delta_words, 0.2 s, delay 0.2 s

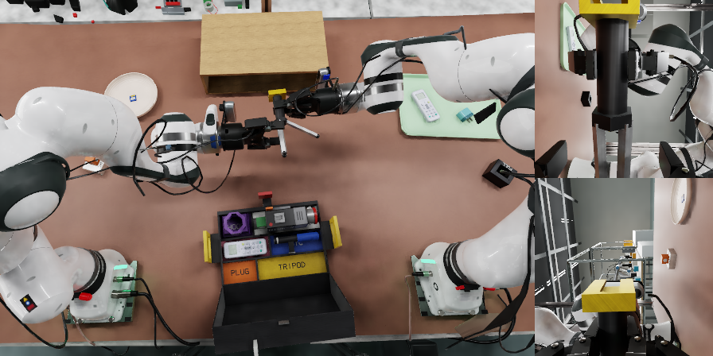R 27 801 492, -99 0 -16, -1 100 1, 27. L 43 802 411, 100 1 8, 1 -100 0, 90. Camera 1048, 0 94 33, 100 0 0

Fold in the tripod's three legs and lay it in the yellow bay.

R right 1 near 1 tipright 3 close 27 L left 5 away 19 ccw 2 tipright 1 close 1
